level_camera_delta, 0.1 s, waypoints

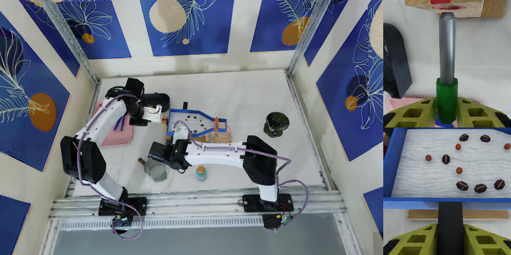R -84 790 414, 1 64 77, 100 7 -7, 20. L -248 780 517, 10 96 25, -7 26 -96, 16. Camera 935, -4 86 52, 100 5 0

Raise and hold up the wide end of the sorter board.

R502492500500500509488 L501500501500501500485
